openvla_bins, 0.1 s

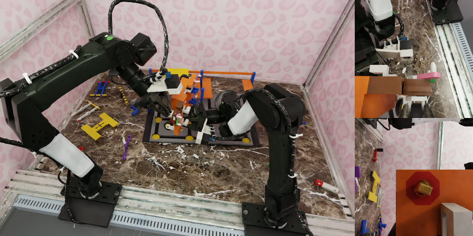R 6 5 785, -98 9 -15, 6 -65 -76, 31. L -31 -23 657, 63 67 39, -35 69 -63, 17. Camera 746, 0 -67 -74

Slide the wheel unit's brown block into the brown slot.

128 128 128 128 128 128 0 128 127 128 128 128 128 0
